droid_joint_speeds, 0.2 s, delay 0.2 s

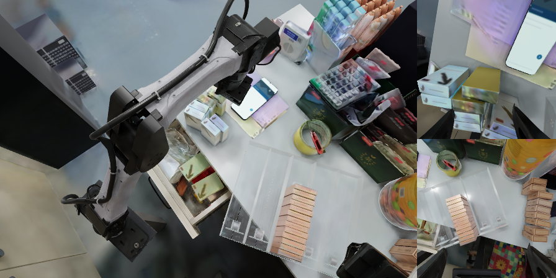R joints -12 77 99 -85 -6 -11, 273 -243 766, 48 2 -88, 2 -100 -2, 92. L joints -6 128 125 -85 -11 -16, 438 192 589, 5 20 -98, 18 -96 -19, 65. Camera 150 -1 1218, 25 20 -95, 64 -77 0

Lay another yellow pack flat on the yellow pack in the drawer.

[0.00, 0.00, 0.00, 0.00, 0.00, 0.00, 0.00, 0.04, 0.02, -0.17, 0.07, 0.06, 0.05, 0.30]
